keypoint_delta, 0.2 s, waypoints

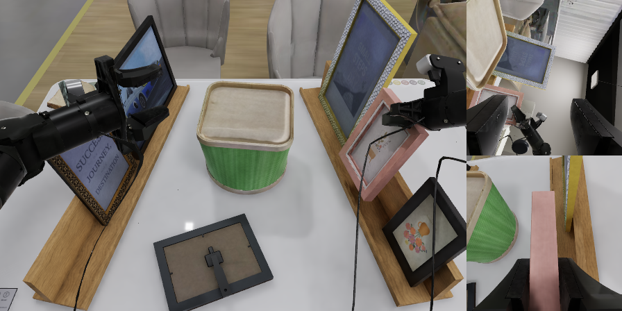R 314 464 503, -33 73 61, 94 29 16, 19. L -127 350 447, 70 14 70, -1 -98 20, 54. Camera 706, -1 75 67, 100 1 0

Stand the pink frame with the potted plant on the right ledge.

R508522508533505514497491508 L500500500500495501501504499
